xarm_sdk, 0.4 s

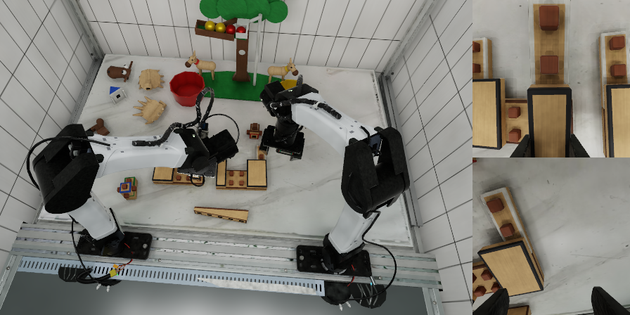R 277 -144 105, -1 0 -100, -19 -98 1, 70. L 238 101 82, 42 18 -89, 2 -98 -19, 31. Camera -147 -41 847, 48 3 -88, 7 -100 1
right.set_servo_cartesian([277.0, -144.1, 105.0, 179.7, 0.3, -11.1])
right.set_gripper_position(644)
left.set_servo_cartesian([238.2, 100.5, 82.0, -168.0, -24.7, -3.9])
left.set_gripper_position(284)

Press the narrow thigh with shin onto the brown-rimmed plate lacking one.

right.set_servo_cartesian([277.2, -144.8, 113.3, 180.4, -0.4, -11.7])
right.set_gripper_position(635)
left.set_servo_cartesian([239.1, 90.2, 64.8, -166.4, -28.3, -3.2])
left.set_gripper_position(0)
